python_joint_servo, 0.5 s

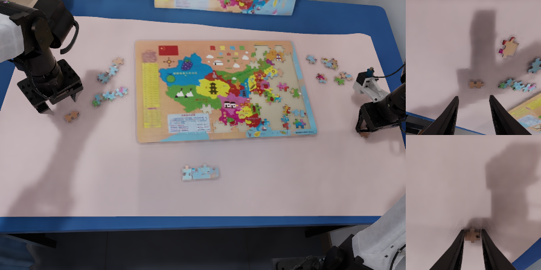R joints -29 120 85 -54 -1 -41, 346 -525 13, 2 0 -100, 21 -98 0, 31. L joints -18 120 95 -65 1 -56, 380 215 53, -1 -1 -100, 62 -79 0, 53. Camera 15 0 700, 41 -13 -90, -5 -99 12
right.servo_j([-0.499, 2.096, 1.482, -0.939, -0.011, -0.717])
right.gripper.move(0.031)
left.servo_j([-0.310, 2.100, 1.659, -1.136, 0.010, -0.981])
left.gripper.move(0.053)

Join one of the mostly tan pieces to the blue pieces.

right.servo_j([-0.498, 2.101, 1.502, -0.972, 0.002, -0.710])
right.gripper.move(0.019)
